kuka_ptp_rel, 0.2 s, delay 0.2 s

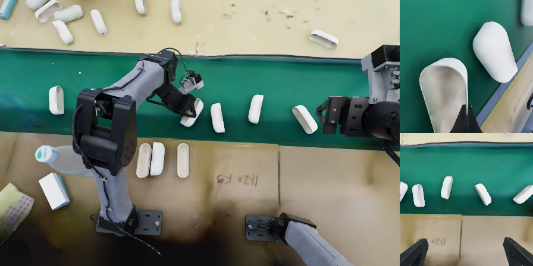R joints -13 75 98 -84 -6 -12, 272 -272 303, 48 1 -88, 1 -100 0, 92. L joints -12 127 92 -61 38 20, 358 52 19, -23 -57 -79, -42 -67 61, 0. Camera 103 16 702, 27 1 -96, 5 -100 0

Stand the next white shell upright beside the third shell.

L: PTP_REL {A1 0.05, A2 -0.95, A3 2.61, A4 -3.25, A5 -0.05, A6 0.00}
L: GRIP(0.0)
